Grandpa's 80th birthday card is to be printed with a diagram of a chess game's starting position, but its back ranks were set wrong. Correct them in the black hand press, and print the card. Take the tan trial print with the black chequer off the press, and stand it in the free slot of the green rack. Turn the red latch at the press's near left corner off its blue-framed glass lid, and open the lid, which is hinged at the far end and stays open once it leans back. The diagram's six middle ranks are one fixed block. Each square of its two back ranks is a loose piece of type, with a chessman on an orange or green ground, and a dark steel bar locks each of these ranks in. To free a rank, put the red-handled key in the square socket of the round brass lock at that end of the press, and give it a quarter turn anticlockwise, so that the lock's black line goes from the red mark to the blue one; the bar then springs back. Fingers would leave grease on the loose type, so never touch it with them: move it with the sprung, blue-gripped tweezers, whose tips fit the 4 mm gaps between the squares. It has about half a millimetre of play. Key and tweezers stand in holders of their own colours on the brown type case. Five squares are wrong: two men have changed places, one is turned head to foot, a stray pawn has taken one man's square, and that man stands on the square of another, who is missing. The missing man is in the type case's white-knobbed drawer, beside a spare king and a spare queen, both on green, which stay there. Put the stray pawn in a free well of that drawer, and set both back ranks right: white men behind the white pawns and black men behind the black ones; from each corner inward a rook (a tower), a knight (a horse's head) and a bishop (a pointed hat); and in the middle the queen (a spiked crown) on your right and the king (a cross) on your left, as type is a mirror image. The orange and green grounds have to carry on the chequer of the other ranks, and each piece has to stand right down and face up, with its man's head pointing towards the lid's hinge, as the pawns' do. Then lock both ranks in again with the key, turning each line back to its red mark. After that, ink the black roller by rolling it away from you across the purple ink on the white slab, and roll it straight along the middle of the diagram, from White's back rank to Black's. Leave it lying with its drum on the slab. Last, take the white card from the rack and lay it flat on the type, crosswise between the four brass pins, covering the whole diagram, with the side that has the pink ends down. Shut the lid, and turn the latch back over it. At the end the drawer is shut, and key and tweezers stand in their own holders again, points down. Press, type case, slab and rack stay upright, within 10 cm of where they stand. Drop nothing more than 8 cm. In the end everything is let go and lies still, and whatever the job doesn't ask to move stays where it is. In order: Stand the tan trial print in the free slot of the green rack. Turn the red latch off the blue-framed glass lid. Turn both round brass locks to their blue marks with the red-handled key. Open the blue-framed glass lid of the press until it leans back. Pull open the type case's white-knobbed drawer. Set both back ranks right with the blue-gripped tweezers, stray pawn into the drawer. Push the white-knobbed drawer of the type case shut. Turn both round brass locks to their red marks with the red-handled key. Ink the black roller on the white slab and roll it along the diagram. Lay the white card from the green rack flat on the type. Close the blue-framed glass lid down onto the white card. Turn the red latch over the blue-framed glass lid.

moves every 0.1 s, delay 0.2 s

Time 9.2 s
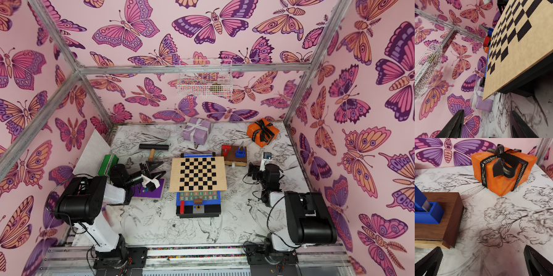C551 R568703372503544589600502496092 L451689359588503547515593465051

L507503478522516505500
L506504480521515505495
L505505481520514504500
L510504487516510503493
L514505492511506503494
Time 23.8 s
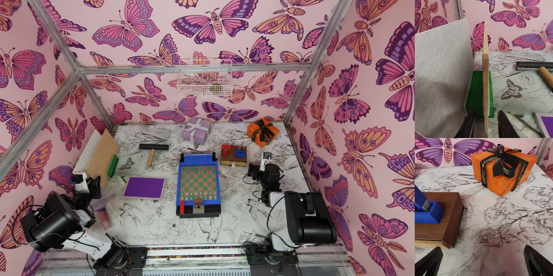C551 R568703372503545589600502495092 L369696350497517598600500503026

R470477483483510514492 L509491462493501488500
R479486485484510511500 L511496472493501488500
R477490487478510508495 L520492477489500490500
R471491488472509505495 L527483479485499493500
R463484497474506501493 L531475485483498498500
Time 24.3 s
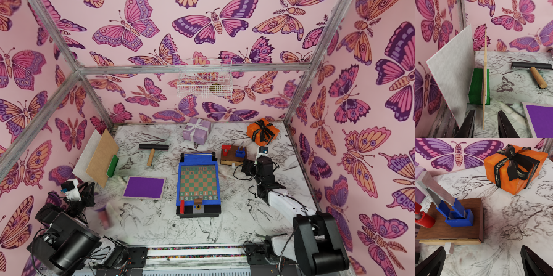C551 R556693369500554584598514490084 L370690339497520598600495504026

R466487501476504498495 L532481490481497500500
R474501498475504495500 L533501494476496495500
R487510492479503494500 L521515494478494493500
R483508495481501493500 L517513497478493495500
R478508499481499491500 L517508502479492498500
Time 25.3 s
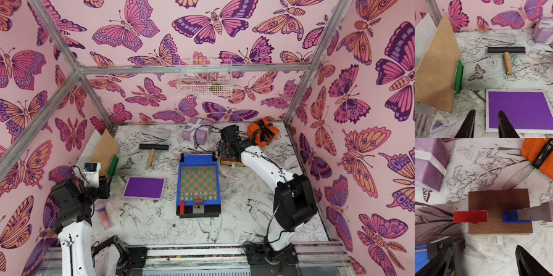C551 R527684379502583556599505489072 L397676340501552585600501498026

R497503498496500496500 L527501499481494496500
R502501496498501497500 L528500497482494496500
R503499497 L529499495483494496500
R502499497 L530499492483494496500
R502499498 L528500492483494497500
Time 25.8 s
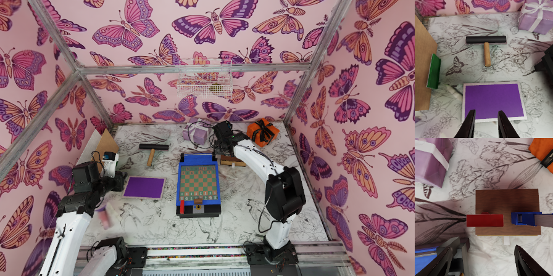C551 R523685381503586551600502490070 L414674342509568573600496491026

R503499498 L528499489483494497505
R502499498 L529500488483493498505
R502499498 L529501486483494499500
R502499498 L529502484483493500500
L528502482482492501500
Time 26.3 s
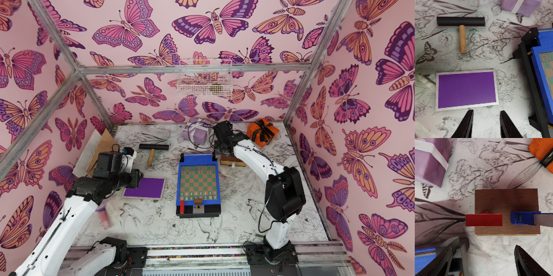C551 R524685380504586551599501490070 L431673340516581556599489488030

L526503482483492502500
L526504480483492504500
L525505477483491505500
L524504476483491506500
L522505474484490507500
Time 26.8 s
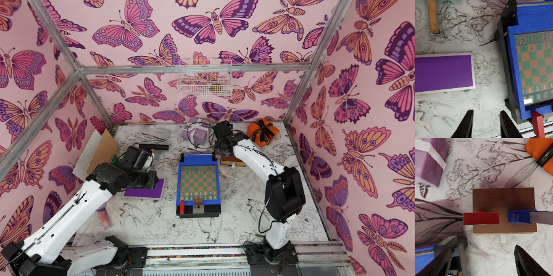C551 R524685380506586550599499489070 L446674334518590539598485489030

L521505473484490509500
L519506472485490510500
L519506471485490511500
L519507470486489511500
L518506471486490511500
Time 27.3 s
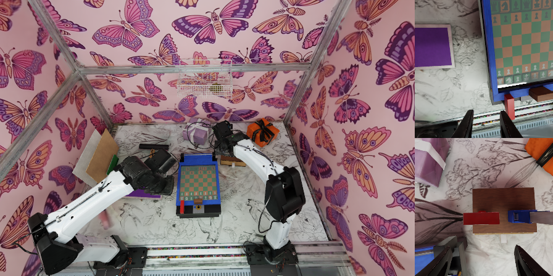C551 R524685380506586550599499489070 L463676323512598518599488494030

L508504479490491509500
L505506483492491508500
L504507485493492507500
L507507487494494507500
L508508488494495506500
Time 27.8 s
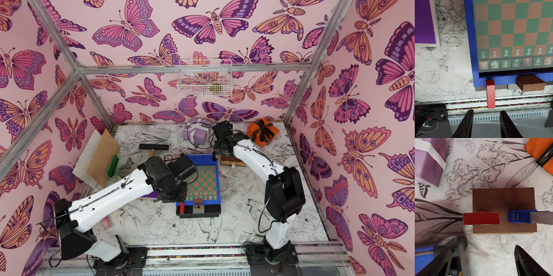C551 R524685380506586550599499489070 L472678316506600507600494500030

L505506490495495506500
L500503493497495505500
L496504496498496505500
L493506497499497505500
L492509498499498505500
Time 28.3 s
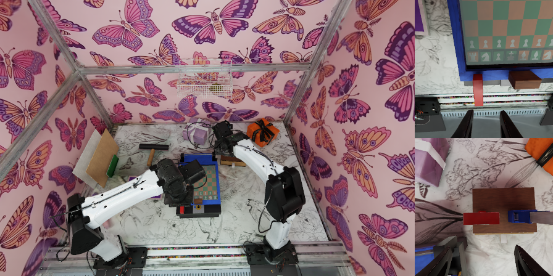C551 R524685380506586550599499489070 L478681312504600501600496504030

L492512498499498506500
L492513499499498506500
L493510499500498505500
L493508499500498505500
L493506499500498505500
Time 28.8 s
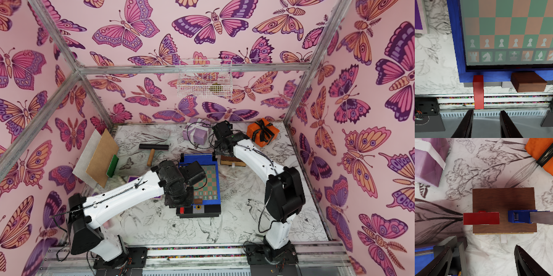C551 R524685380506586550599499489070 L477683311503600500600497505030

L493505499500498505500
L492505499500498505500
L492505499500498505500
L492504499500499505500
L493502500500499504500
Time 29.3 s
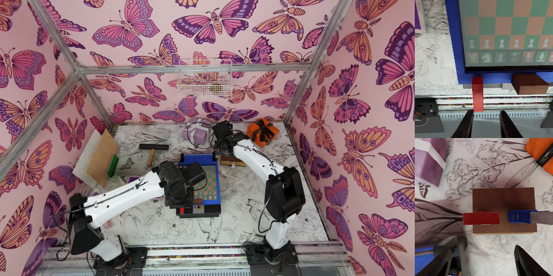C551 R524685380506586550599499489070 L478684311503600500600497505030

L494502500500499504500
L495502500
L497501500
hold
hold
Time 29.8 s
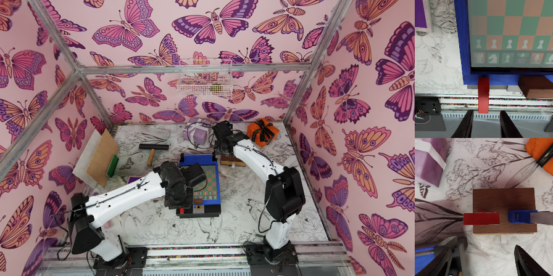C551 R524685380506586550599499489070 L476685311499600500600501507030

hold
hold
L502505501501501498500
L503510502501502498500
L504513503501502497500
L507510505502502495500
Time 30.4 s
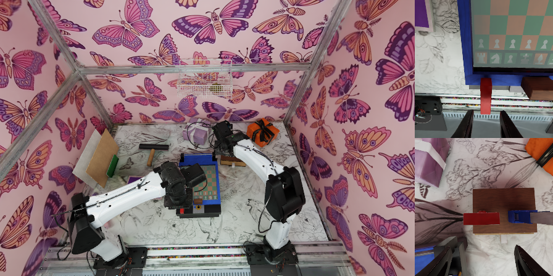C551 R524685380506586550599499489070 L475686311498600499600503507030

L508505505502502495500
L506503504502502496500
L505503503502502497500
L502505501501502498500
L501506501
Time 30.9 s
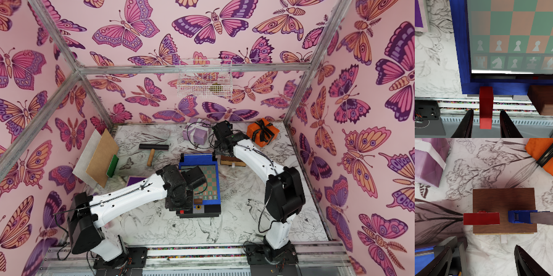C551 R524685380506586550599499489070 L475690311498600499600502506030

L502504502
L503501502501502497500
L504498503501502497500
L504497503501502497500
L503497503501501497500
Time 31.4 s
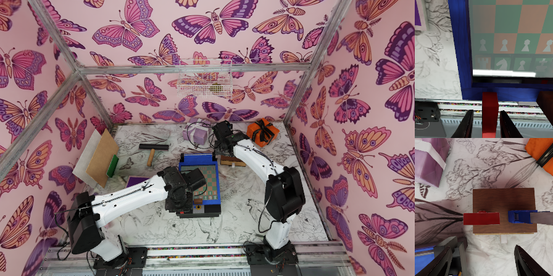C551 R524685380506586550599499489070 L474693310497600499600504506030

L504497503501501497500
L504497502501501497500
L503497501
L502498500
L501498500
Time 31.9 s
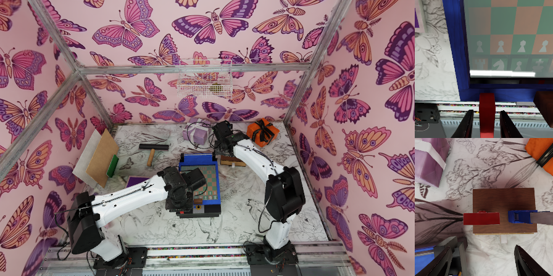C551 R524685380506586550599499489070 L475693311498600499600502504030

L500498499
L500498499
hold
hold
hold
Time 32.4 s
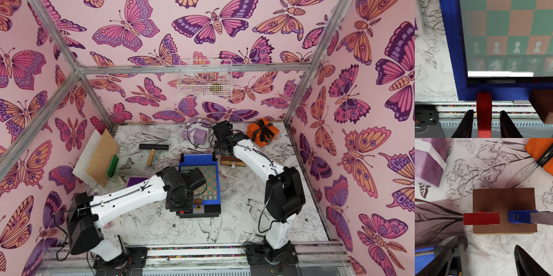C551 R524685380506586550599499489070 L476692311499600500600501504030

L499501499500500500478
L499501499500500500478
L500500500500500500489
L502500500500500500495
L502500500500500500495
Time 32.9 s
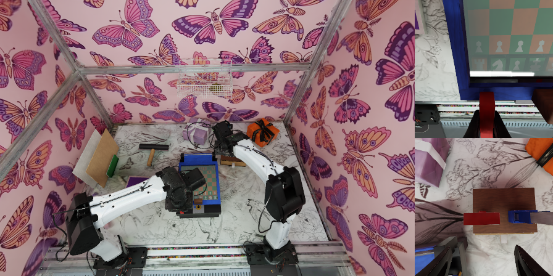C551 R524685380506586550599499489070 L475692311499600500600501504014

L501500501500500500495
L501500501500518500490
L501500501501536500490
L501500500501551500490
L502500501501559500490
L502500501501563500490
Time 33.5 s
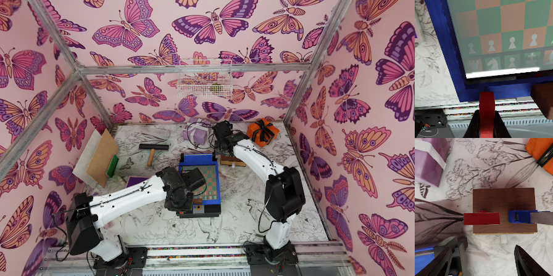C551 R524685380506586550599499489070 L475692311498600500599502486014

L502500501501565500490
L502500501501566500490
L502500501501566500490
L502500501501567500490
L502500501501567500490
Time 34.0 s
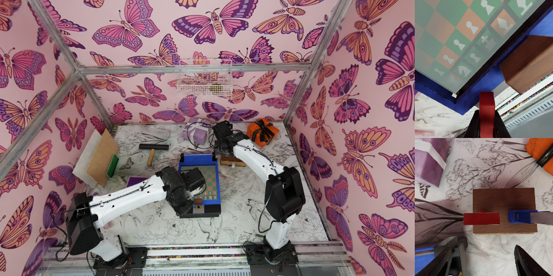C551 R524685380506586550599499489070 L474692311499600501570502429014

L502500501501549500490
L502500501501531500490
L502500501501516500490
L502500501501509500490
L502500501501505500490
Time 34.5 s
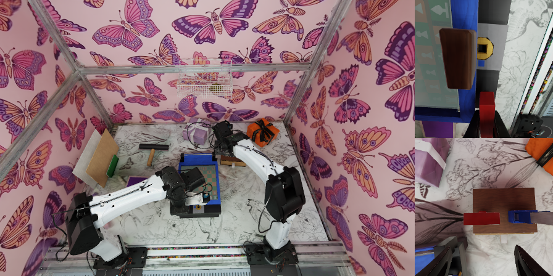C551 R524685380506586550599499489070 L474692311500600502510502401014

L502500501501503500490
hold
hold
L502500501500501500517
L502500501500501500517
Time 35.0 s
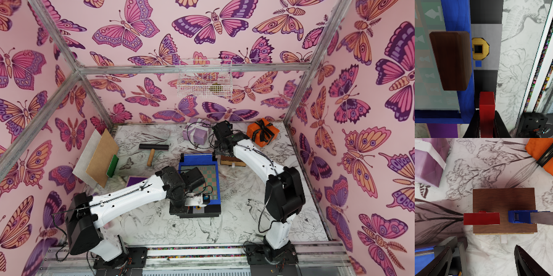C551 R524685380506586550599499489070 L474692311500600502505502400014

L502500500500501500514
hold
hold
hold
hold
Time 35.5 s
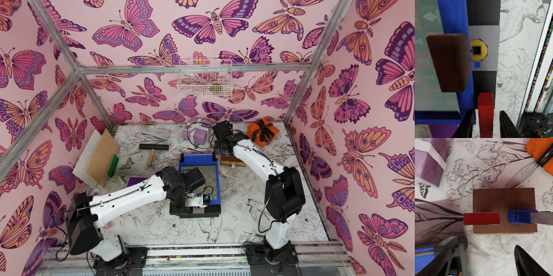C551 R524685380506586550599499489070 L474692311500600502504502400030

hold
hold
hold
hold
hold
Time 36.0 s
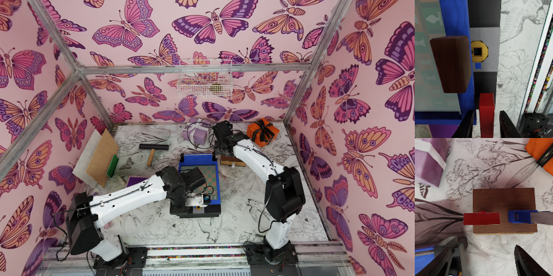C551 R524685380506586550599499489070 L475692311501600502504502400030

hold
R499507510 L499488501
R499513519501500501500 L499476501
R500517525 L501474511502500493500
R501515526 L501480519503500488500
R504507525502500501492 L501488527503501483500
R504502524503500501492 L507487534505502477500
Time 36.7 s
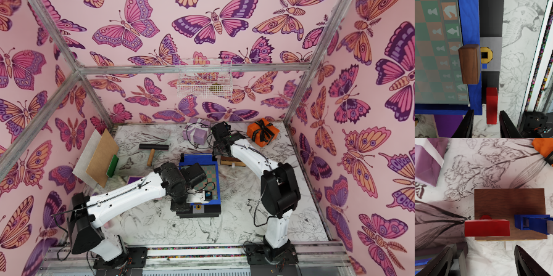C551 R523691383506587548599499490070 L477686314504600504504504400030

R503498517502499501495 L513487536506503473500
R503497510 L518487536507505472500
R503495506 L519486537508506471500
R502495506 L520484538509506470500
R503495506 L516481538512507470500
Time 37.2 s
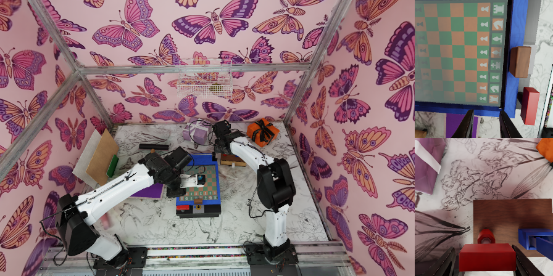C551 R523694388505587549599500490062 L477684328526596510508508401030

R503495505 L513477538515508471500
R503497504 L508473536519510472500
R502498502 L505470536522511474500
L502468535524511475500
L501467535525511476500
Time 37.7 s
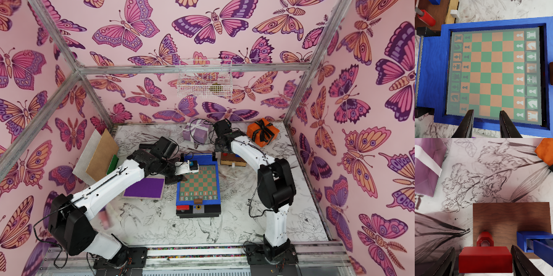C551 R524693389505587550599500490062 L478682342550585518509516402030

L499468532526512477500
L497468530527512479500
L495469524529513481500
L493469520530513483500
L490470516532513485500
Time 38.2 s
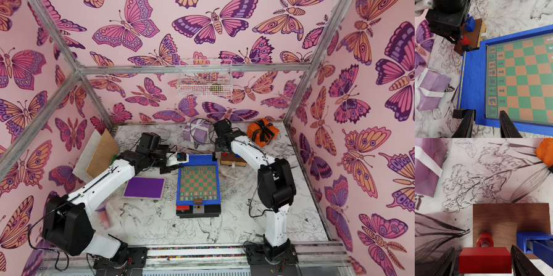C551 R524693390505587550600500490062 L474677356569566532508536407030

L487470513533513486500
L486472510534514487500
L486474507534514489500
L487478501534514490500
L488483496534515492500
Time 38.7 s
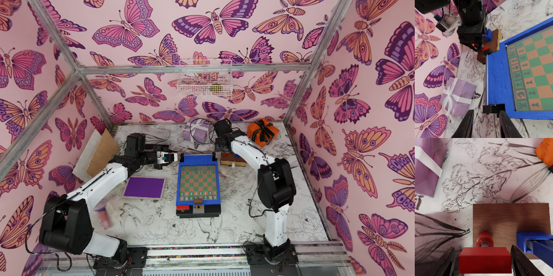C551 R524693390505587550600500490062 L467673365581543541506563422030

L488489490534515494500
L488492487534515495500
L489499481533515496500
L490504477533516496500
L493511470531516497500
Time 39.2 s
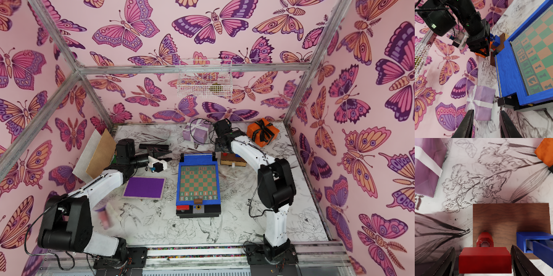C551 R524693390505587550600500490062 L461673365587526542503582443030

L496516465530517498500
L498511469525514498500
L500510468523513498500
L501512464521513498500
L502518458519513498500
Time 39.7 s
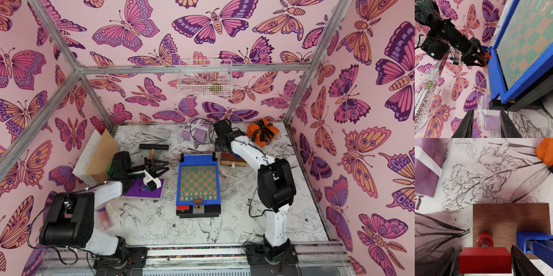C551 R524693390505587550600500490062 L458681355594512533497596471030

L501511469515511499500
L502510469513510498500
L502509468513510498500
L503514464510509498500
L503512467508509498500
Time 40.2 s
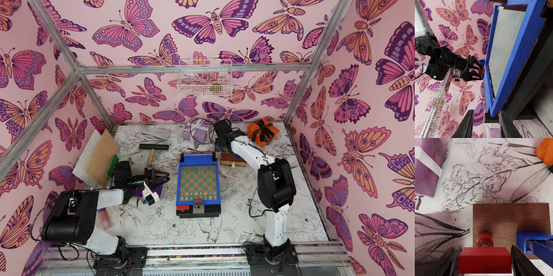C551 R524693390505587550600500490062 L459686345597508524495599486030

L502507474508508498500
L502505478507507498500
L502505478505506498500
L503505479504506499500
L502504481503506499500
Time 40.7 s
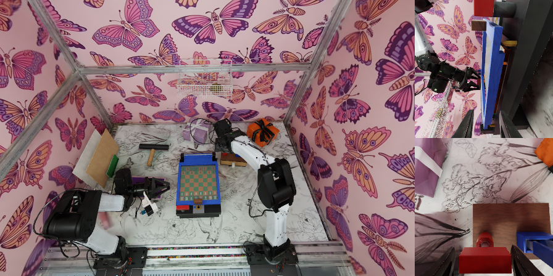C551 R524693390505587550600500490062 L460692336598506518495600494030

L502503482503506498500
L502505480502506498500
L503505480502506498500
L503503482502505499500
L502500486502505499500
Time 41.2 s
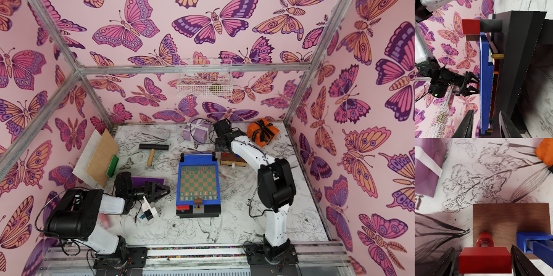C551 R524693390505587550600500490062 L460694332599505516495600497030

L501499488502504499500
L501498490501504499500
L500499490501504499500
L500499489500504499500
L501499489500504499500
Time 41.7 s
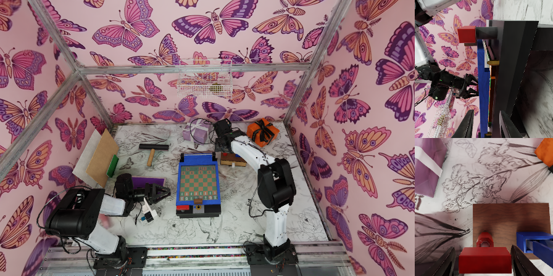C551 R524693390505587550600500490062 L461695331599505514495600499030

L500499491500503499500
L500499495
L500499497
hold
hold
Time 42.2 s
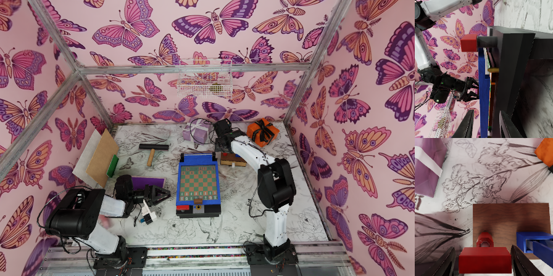C551 R524693390505587550600500490062 L461694328599503512497600499030

hold
hold
R500500500500501500474
R500500500500501500474
R500501500500500499487
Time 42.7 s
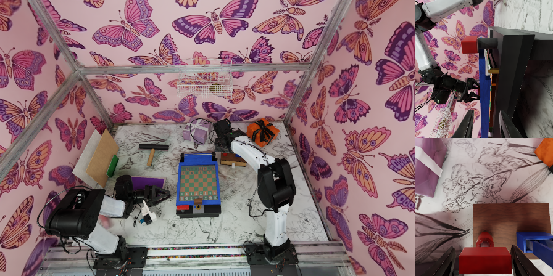C551 R524693390505587550600500490062 L461694328599503511497600499030

R500501500500500500489
R500501500500500500489
R500501500500500500489
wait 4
R500496500501500500490 L509498503502499501500
R500491499502500500490 L517495507503497501500
R500484499504500501490 L520496507502497501500
R501477498505500502490 L516497509500496500500
